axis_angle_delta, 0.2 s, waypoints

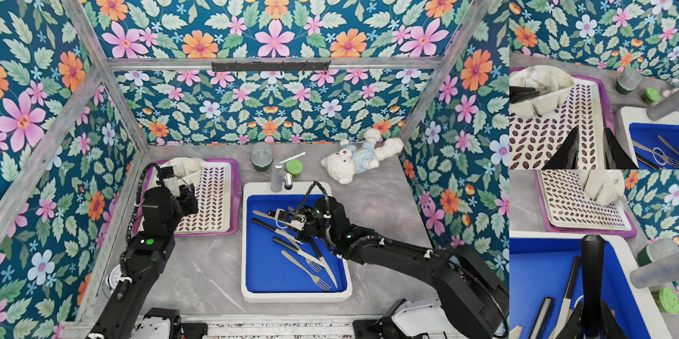R 302 -28 132, 53 69 -50, 84 -31 46, 15. L 348 262 242, 92 -15 -35, -6 -97 25, 24. Camera -109 70 892, 63 0 -78, -1 -100 -1

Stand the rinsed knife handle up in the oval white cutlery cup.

right position: 0.5 2.2 3.0; rotation: 0.24 -0.86 0.44 12.3; gripper: 0.0
left position: -2.0 -3.0 -1.3; rotation: -0.52 -0.16 -0.84 6.4; gripper: 4.6
